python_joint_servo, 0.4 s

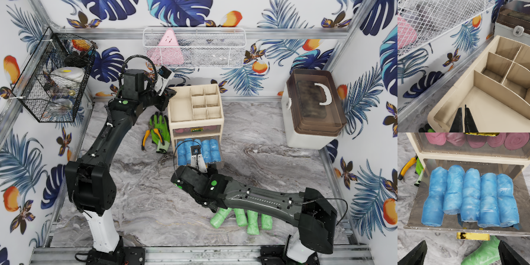R joints 64 98 74 -33 41 42, 278 20 170, 76 9 -65, 15 -99 4, 81. L joints -12 111 105 -23 31 19, 530 113 295, 63 -64 -44, -73 -68 -4, 5. Camera -86 26 944, 56 -1 -83, -1 -100 1
right.servo_j([1.124, 1.704, 1.288, -0.582, 0.716, 0.735])
right.gripper.move(0.081)
left.servo_j([-0.203, 1.932, 1.834, -0.406, 0.536, 0.327])
left.gripper.move(0.005)

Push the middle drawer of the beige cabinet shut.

right.servo_j([1.203, 1.648, 1.018, -0.211, 0.944, 0.720])
right.gripper.move(0.082)
left.servo_j([-0.202, 1.949, 1.823, -0.467, 0.530, 0.323])
